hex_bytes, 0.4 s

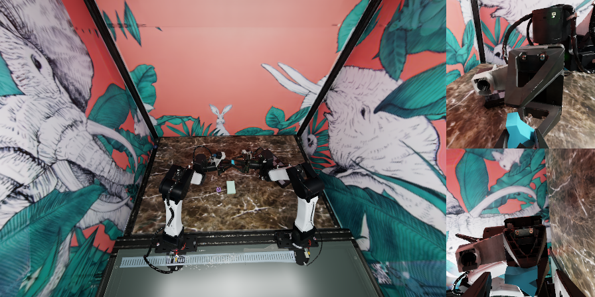R 75 739 499, -99 6 14, 4 99 -13, 56. L 57 746 496, 98 1 21, 21 -3 -98, 25. Camera 906, 1 77 63, 100 -1 0

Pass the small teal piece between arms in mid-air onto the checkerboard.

7F87FD8067F88007FBDC87F97FF801800800800FFF
